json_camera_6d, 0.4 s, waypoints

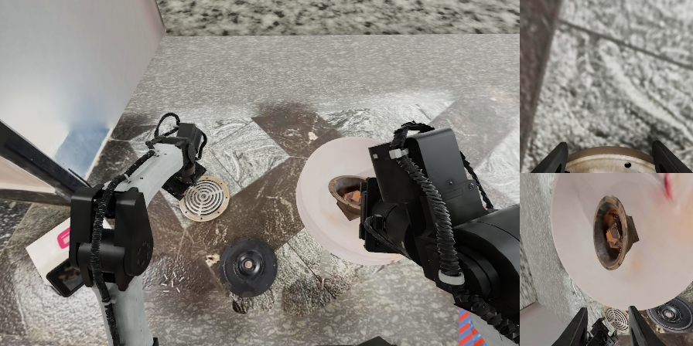R 189 53 411, 14 -4 99, -1 100 5, 36. L -236 38 770, -25 37 90, 53 -72 44, 75. Camera 698, 0 -51 -86
{"right": {"position": [0.189, 0.053, 0.411], "rotation": [0.990, 0.019, -0.139, -0.013, 0.999, 0.047], "gripper": 0.036}, "left": {"position": [-0.236, 0.038, 0.770], "rotation": [-0.808, -0.589, 0.018, 0.534, -0.720, 0.443], "gripper": 0.075}}

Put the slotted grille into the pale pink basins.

{"right": {"position": [0.067, -0.025, 0.454], "rotation": [0.849, -0.507, -0.149, 0.525, 0.844, 0.115], "gripper": 0.014}, "left": {"position": [-0.252, 0.024, 0.751], "rotation": [-0.792, -0.603, 0.098, 0.576, -0.683, 0.449], "gripper": 0.069}}
